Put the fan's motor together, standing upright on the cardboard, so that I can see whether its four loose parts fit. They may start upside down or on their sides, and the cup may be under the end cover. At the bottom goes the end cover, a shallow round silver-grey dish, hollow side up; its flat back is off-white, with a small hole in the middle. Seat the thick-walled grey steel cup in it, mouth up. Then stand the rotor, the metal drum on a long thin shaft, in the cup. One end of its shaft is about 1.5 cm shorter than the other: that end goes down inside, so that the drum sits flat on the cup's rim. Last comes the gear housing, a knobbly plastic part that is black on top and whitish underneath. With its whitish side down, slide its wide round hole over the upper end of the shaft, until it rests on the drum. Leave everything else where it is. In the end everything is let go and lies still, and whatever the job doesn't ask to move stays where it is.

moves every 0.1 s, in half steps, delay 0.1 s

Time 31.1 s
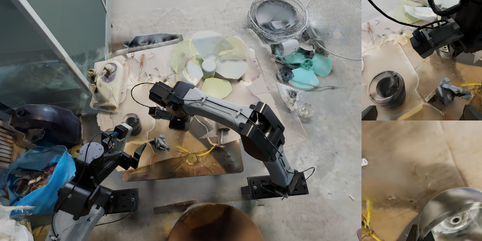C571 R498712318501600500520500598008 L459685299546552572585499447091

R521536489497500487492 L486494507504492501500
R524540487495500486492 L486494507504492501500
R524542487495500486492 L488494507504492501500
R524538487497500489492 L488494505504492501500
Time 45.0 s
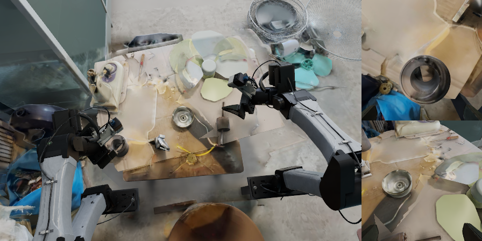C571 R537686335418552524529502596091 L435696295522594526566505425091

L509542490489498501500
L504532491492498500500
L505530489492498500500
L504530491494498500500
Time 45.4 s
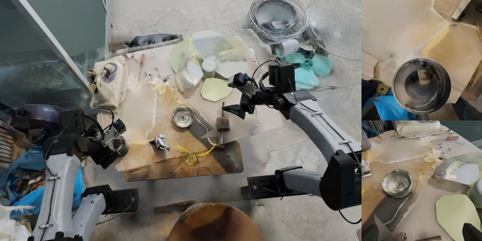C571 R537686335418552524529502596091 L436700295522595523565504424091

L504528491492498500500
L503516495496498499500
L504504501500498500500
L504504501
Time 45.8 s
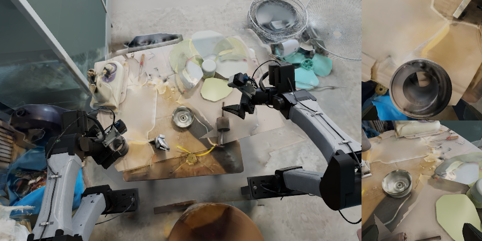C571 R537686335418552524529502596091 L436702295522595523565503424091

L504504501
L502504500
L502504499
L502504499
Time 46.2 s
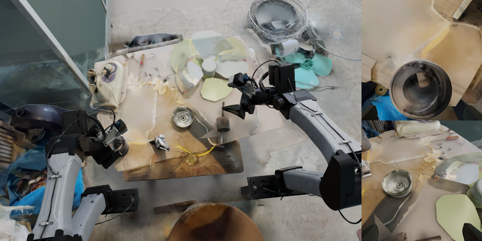C571 R537686335418552524529502596091 L437702295522595523566503425091

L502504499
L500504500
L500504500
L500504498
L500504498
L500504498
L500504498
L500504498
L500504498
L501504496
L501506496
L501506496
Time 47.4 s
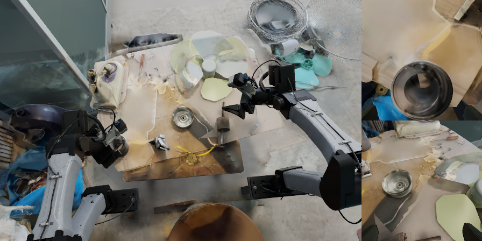C571 R537686335418552524529502596092 L437702296522595524566504425091

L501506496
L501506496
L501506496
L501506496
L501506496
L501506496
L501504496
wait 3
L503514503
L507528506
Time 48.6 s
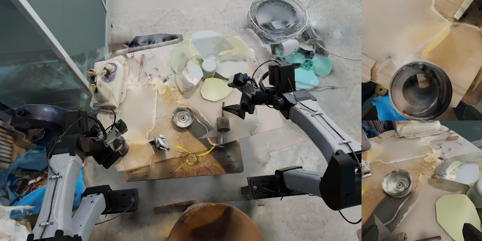C571 R537686335418552524529502596092 L437703295522595523566504425091

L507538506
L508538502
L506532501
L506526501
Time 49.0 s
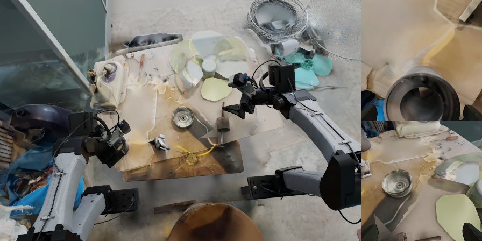C571 R537686335418552524529502596092 L438708297522594525565505424091

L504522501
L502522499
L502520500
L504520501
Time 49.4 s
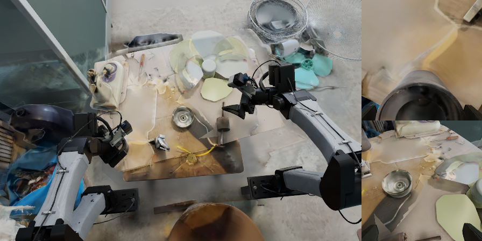C571 R537686335418552524529502596092 L439711298522595524566504425091

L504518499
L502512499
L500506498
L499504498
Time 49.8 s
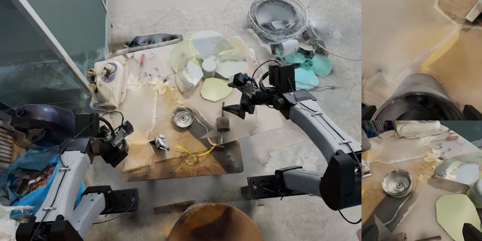C571 R537686335418552524529502596092 L440713298522595524566504425091

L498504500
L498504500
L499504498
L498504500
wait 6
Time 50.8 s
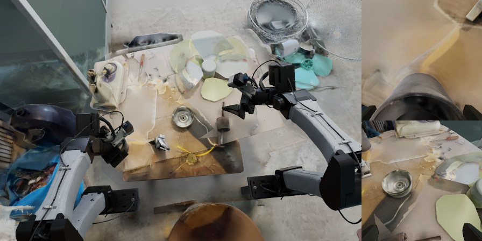C571 R537686335418552524529502596092 L440714298522595523566503425091

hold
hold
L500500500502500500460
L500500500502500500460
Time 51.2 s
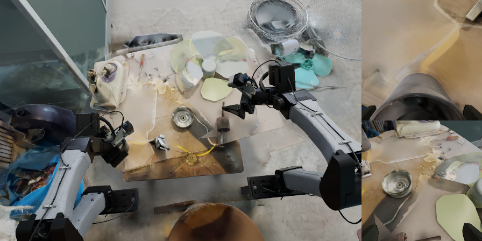C571 R537686335418552524529502596092 L439714298522595523566503425081

L500500498500500500460
L500500498500500500460
L500500498500500500460
hold
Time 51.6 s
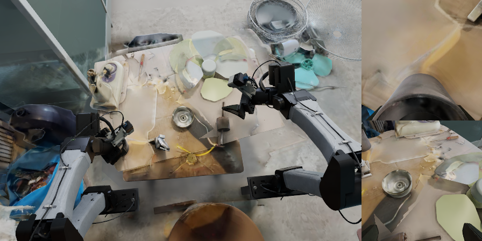C571 R537686335418552524529502596092 L439714298522595523566504425070

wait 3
L500478498
L500458500
L500426506
L500398523508502500490
L510384550519506499490
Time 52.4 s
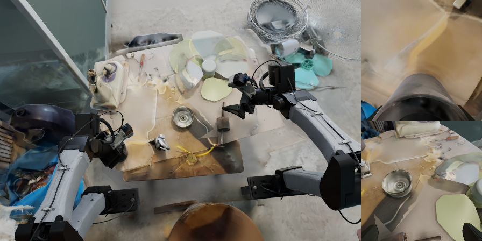C571 R537686335418552524529502596092 L439710293521597515566497425070

L518386558523510498490
L538410563521520497490
L551430568518526494490
L547448561514524495490
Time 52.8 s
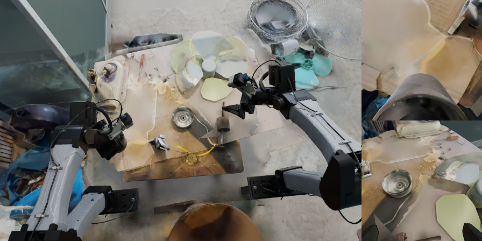C571 R537686335418552524529502596092 L442697300522595520561503421070

L554454563516526494490
L567454570521530491490
L576454575521532491490
L582456568519532488490
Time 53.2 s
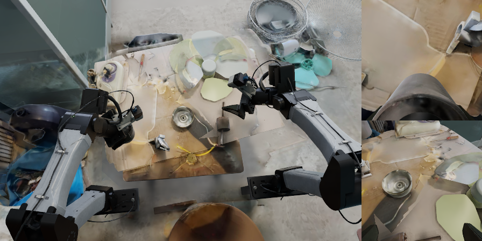C571 R537686335418552524529502596092 L450695308525595520550505413070

L587458565517532488490
L590458562517532488490
L595462559518532486490
L598462553518532486490
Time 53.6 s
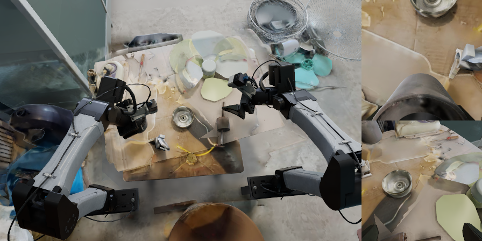C571 R537686335418552524529502596092 L461694316529594520535508407070

L601464550516532485490
L604464545516532485490
L605466541517532484490
L600468535517530484490
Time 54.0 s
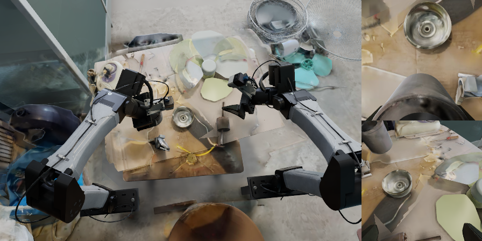C571 R537686335418552524529502596092 L475695322535592518520512403070

L576466527512522484490
L566468523512518486490
L564470522512516486490
L566472523512518486490
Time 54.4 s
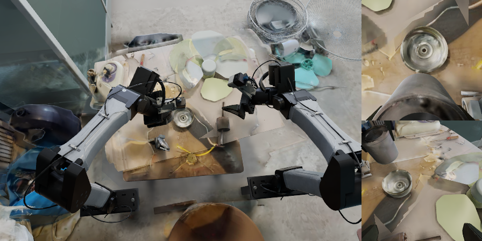C571 R537686335418552524529502596092 L484696324538591517511513401070

L561474521510516486490
L555470520512514486490
L548466520512512486490
L545466517510510486490
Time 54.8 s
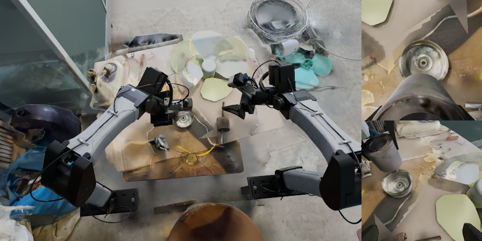C571 R537686335418552524529502596092 L490698325540590515505514401070

L543468519510510486490
L543470519510510486490
L543472517509510488490
L542470515509510488490
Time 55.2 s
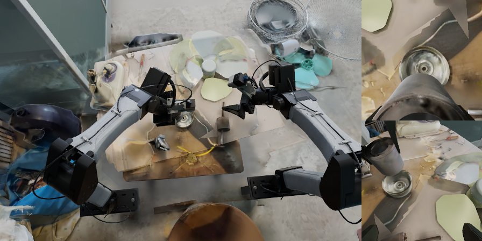C571 R537686335418552524529502596092 L492699325541590516503515401070

L535468515507508487490
L531464516507506487490
L529464517509506488490
L529462517509506488490
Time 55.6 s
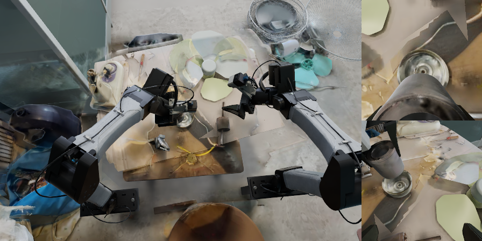C571 R537686335418552524529502596092 L493700325541590515502515401070

L529462517509506488490
L529462516507506487490
L529462516507506487490
L529462516507506487490
L529464516507506487490
L529464516507506487490
L524468512507506489490
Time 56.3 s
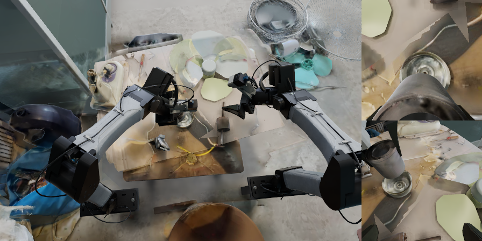C571 R537686335418552524529502596092 L494699326542589515502516401070

L520474509506504491490
L520474511506504491490
L520474511506504491490
L518474511506504491490
L518474511506504493490
L518474509506504493490
L518474511506504491490
L518474509506504493490
L518476509506504493490
L518474511506504493490
L516474510506504493490
L516474510506504493490
L516476510506504493490
L516476510506502493490
L529474507502502490490
L538474503501502488490
L545472501501502488490
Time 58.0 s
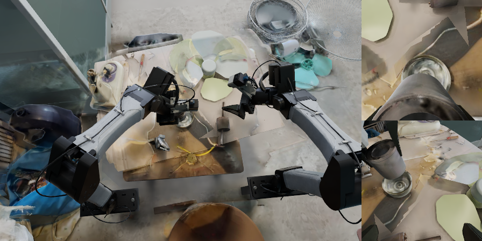C571 R537686335418552524529502596092 L496698326544589515501517401070

L541472502501502488490
L531478508501500488490
L524484510502500490490
L520490511502500490490
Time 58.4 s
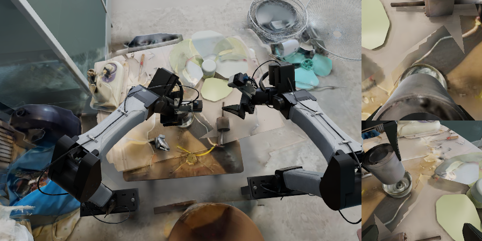C571 R537686335418552524529502596092 L499698325545588514500516401070

L516494508502500492490
L513494507501500494490
L507496506500498498490
L507496504
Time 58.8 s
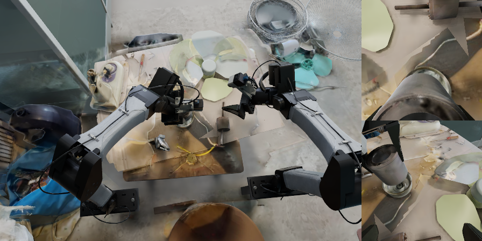C571 R537686335418552524529502596092 L500698326546587515500517401070

L507494506
L507492506
L507492504
L507492504
L507492506
L507492504
L507492504
L507492506
L507492504
L507492504
L507492504
L507492506
L507492504
L507492504
L507492506
L505492505
L507492506
L507492506
L507492506
L507492506
L505492505
L505492505
L505492503
L505492503
L505492503
L505492503
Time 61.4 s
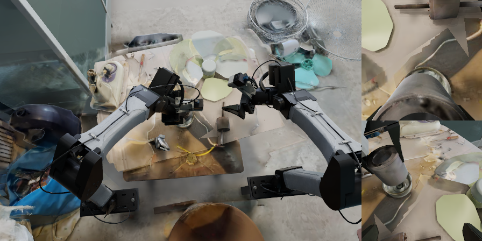C571 R537686335418552524529502596092 L500699326546587515501517401070

L505492503
L503492505
L503492505
L503492505
L503492505
L503492505
L503492505
L503494505
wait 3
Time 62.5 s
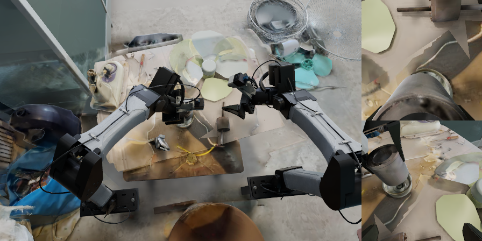C571 R537686335418552524529502596092 L501698327547587516501517402070

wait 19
L499506498
L499512498
L499518496
L494526490
L493526486495500503490
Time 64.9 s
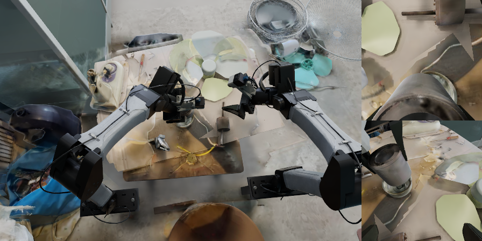C571 R537686335418552524529502596092 L502697328548586518502520402070

L490528483493500504490
L488528481493500504490
L488528481492500506490
L488528481492500506490
L488528481492500506490
L488528481492500506490
L488528481493500504490
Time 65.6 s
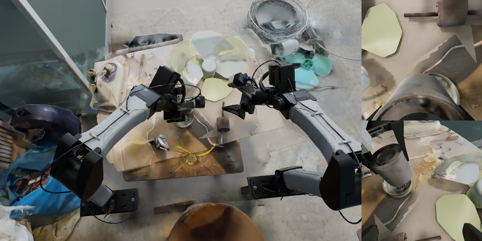C571 R537686335418552524529502596092 L502697329549585519502521402070

L490524483493500504490
L493514488
L496508493
L496508493
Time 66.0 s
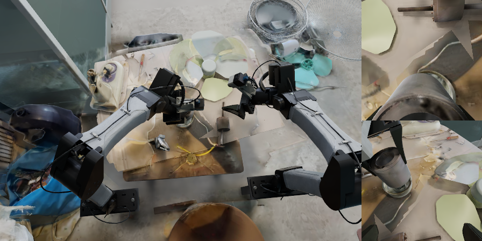C571 R537686335418552524529502596092 L501700327547586517502519402070

L496508493
L496508493
L496508493
L498506493
L497504495
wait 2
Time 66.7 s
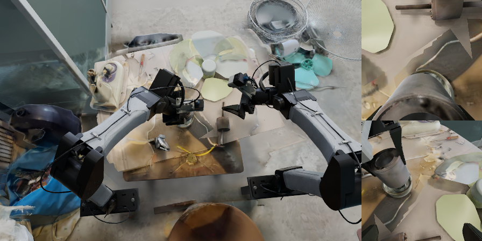C571 R537686335418552524529502596092 L501700327547587516502518402070

L499506498
L499510498
L499514498
L500514500
L498516500
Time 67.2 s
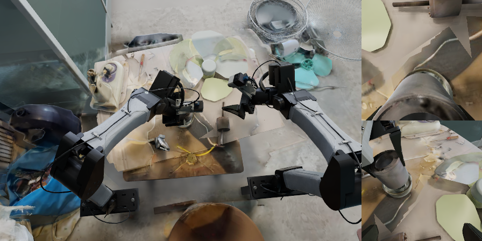C571 R537686335418552524529502596092 L500702326547587516501517402070

L498518500
L497516497
L497514497
L493508494
